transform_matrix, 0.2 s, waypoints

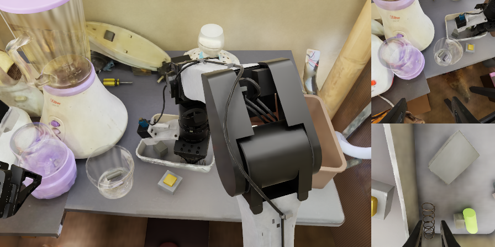R 352 -46 29, 0 0 -100, 98 -21 0, 25. L 205 228 215, 59 -25 -77, -36 -93 2, 59. Camera -57 -20 665, 62 -2 -78, -3 -100 0
right matrix: 0.206 0.979 0.001 0.352 0.979 -0.206 -0.003 -0.046 -0.002 0.002 -1.000 0.029; gripper: 0.025
left matrix: 0.719 -0.363 0.592 0.205 -0.263 -0.932 -0.251 0.228 0.643 0.025 -0.766 0.215; gripper: 0.059

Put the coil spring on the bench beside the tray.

right matrix: 0.214 0.977 -0.019 0.351 0.977 -0.214 -0.015 -0.048 -0.019 -0.016 -1.000 0.016; gripper: 0.024
left matrix: 0.720 -0.363 0.592 0.205 -0.263 -0.931 -0.251 0.228 0.642 0.025 -0.766 0.215
